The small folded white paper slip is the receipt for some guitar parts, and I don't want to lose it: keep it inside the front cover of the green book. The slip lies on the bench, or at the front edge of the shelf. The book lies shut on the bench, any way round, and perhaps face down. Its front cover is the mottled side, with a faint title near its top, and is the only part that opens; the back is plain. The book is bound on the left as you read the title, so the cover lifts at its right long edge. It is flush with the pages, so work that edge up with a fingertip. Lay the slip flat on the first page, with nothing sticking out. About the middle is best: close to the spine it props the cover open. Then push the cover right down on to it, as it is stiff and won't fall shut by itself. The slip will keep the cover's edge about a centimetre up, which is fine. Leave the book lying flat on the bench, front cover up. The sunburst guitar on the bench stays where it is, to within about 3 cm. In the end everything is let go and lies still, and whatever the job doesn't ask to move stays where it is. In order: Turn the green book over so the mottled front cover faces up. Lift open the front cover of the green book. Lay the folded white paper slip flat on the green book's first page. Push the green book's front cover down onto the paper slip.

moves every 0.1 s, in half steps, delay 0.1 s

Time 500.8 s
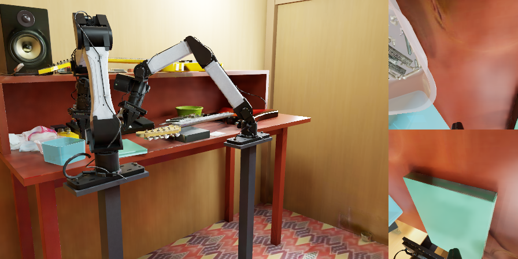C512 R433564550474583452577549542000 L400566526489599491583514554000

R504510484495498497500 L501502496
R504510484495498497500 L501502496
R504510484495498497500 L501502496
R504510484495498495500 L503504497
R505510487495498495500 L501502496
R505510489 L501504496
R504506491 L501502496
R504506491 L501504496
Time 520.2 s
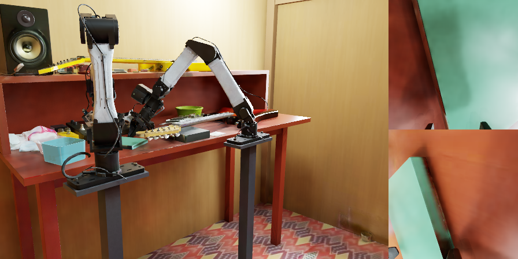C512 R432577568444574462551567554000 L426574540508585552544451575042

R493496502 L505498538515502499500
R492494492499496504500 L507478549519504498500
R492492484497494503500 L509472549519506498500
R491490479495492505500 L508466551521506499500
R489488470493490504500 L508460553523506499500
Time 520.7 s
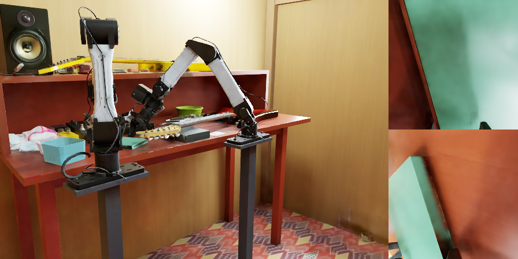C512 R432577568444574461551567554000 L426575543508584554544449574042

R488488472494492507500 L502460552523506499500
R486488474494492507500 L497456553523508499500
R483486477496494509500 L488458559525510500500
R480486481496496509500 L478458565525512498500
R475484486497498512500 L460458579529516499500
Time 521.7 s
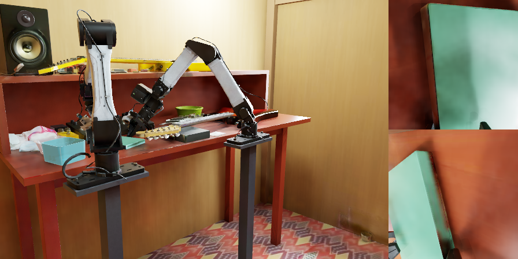C512 R430577570442574465553567553000 L418575548513584553541447574041

L508500494
L508500494
L508500494
L508500494
R500504498 L508496492502504499500
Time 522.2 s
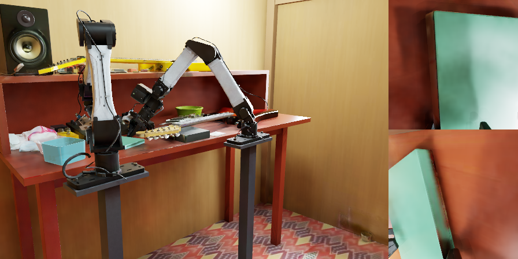C512 R430577570443574464553566553000 L418576548512584553540447575041

R500508498 L508492492502506499500
R500512498500500502500 L508488492504506501500
R500516498 L507486489504506501500
R497514487499498504500 L510480500510508500500
R494508476497496505500 L513472515515512499500
R489500469496494509500 L516466529521514499500
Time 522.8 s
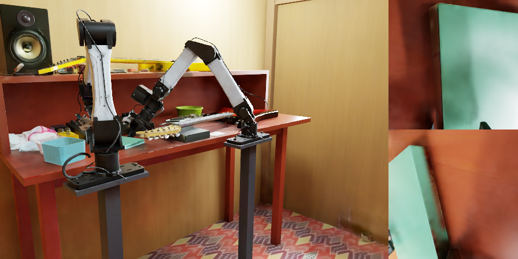C512 R431578569443573464552567553000 L419575546512584553540447575041

R487500460494492509500 L518460537525516500500
R489500462494492509500 L517450539527516500500
R490500465494494509500 L519442540527516500500
R492500465494494509500 L519434540527516498500
R494500466494494507500 L518426544529516499500
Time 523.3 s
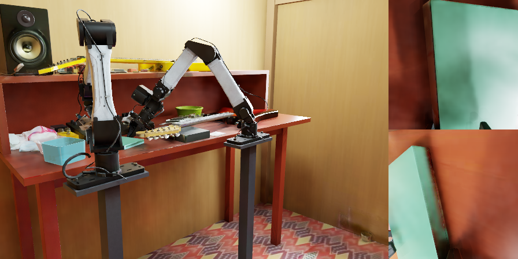C512 R430578569441572464550568553000 L419575546512585552541448575041

R498500467495496505500 L513422546531518499500
R502498467497496505500 L510418554533520500500
R504498468497498505500 L504416559535520500500
R506498468 L499416564537520499500
R508496467499498504500 L496418567537520499500
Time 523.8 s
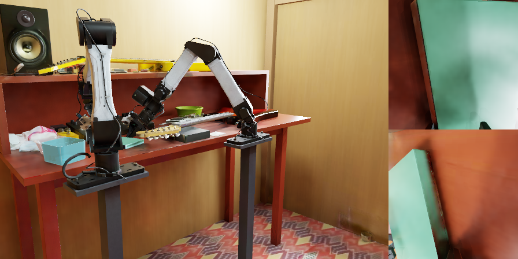C512 R429578568438570464548570553000 L420574545515585550542449575041

R508496465500498502500 L491420572539520499500
R510494465500500502500 L490424574539520501500
R512494466500500502500 L492430576539520499500
R510494467 L496436575537522499500
R509492469498498501500 L498438576537522499500
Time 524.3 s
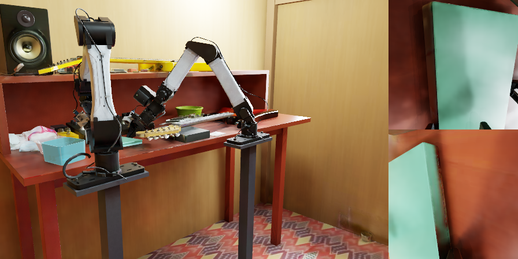C512 R430578568435569468547570554000 L416572547516584551544448573042

R508492469 L502434575539522499500
R507492471498498501500 L507434572540524497500
R507492471 L512432569540522497500
R507492471 L514432569538522495500
R505492470 L515432567538520497500
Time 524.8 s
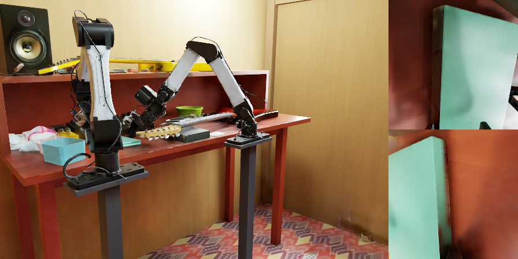C512 R430578568434569469548570553000 L414572548517584552546447571042

R505492470 L515434565538520497500
R505492470 L517436564538520495500
R505492470 L520436562536520494500
R505492470 L519436564536520494500
R505492470 L518436562536518494500
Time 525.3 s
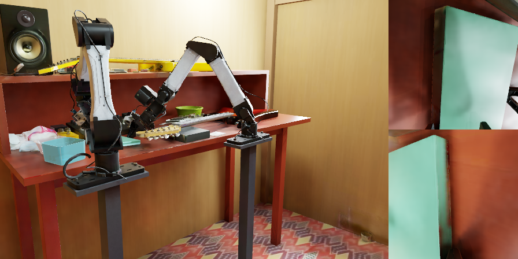C512 R430578568434569469548570553000 L414572549517584552547447570042

R505492470 L520436562536518494500
R505492470 L520436562536518494500
R505492470 L520436562536518494500
R505492470 L520436562536518494500
R505492470 L520436562536518494500
R505492470 L520436562536518494500
R505492470 L520438560536518494500
R505492470 L523442557534518494500
R505492470 L523444557534518494500
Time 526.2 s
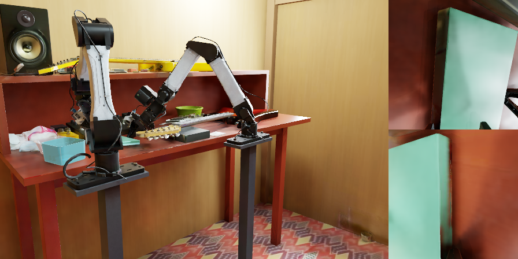C512 R430578568434569469548570553000 L413571549517583553547446570042

R505492470 L523444557534518494500
R499494471 L522438546532516495500
R492496473496496501500 L518432537528514496500
R494496476 L518424537530514497500
R493496480 L520416538530514497500
R494496482 L523410541532514495500
R494498484 L525412541532514495500
R493498486498496500500 L531416542530514495500
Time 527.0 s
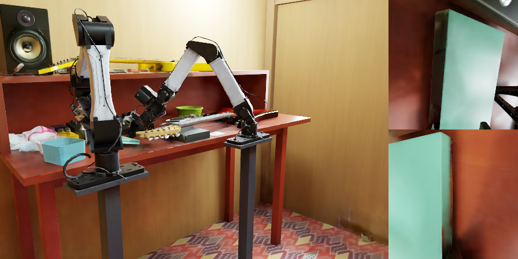C512 R430578568434569469548570553000 L413566551517581556548444567042

R495498488 L537420542528514494500
R494500492 L544426539524514494500
R493500494 L549430535520512493500
R495500495498498500500 L550436533514510493500
R495500497 L549444528510508494500
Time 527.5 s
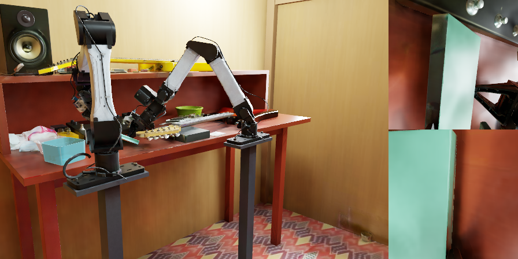C512 R430578568435569469548569553000 L415558554516578560550441563042

R496502499 L550454524506508493500
L549462520504508493500
R498502500 L548468522504506493500
R498502500 L546470523504506493500
R498502500500500500500 L550476524502506492500
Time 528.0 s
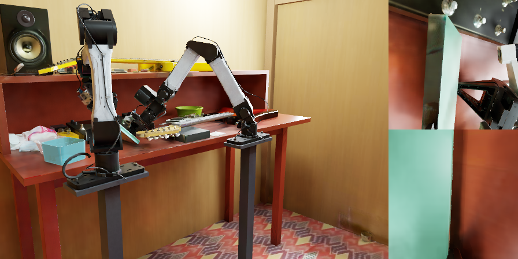C512 R431578568435569468549570553000 L419552558515578560550441564042

R498502500 L550484522500506492500
R498502500 L548494522498506493500
R500502502 L545506517494504492500
R500502502500502498500 L526506512493500494500
R499502504 L509498513497496497500
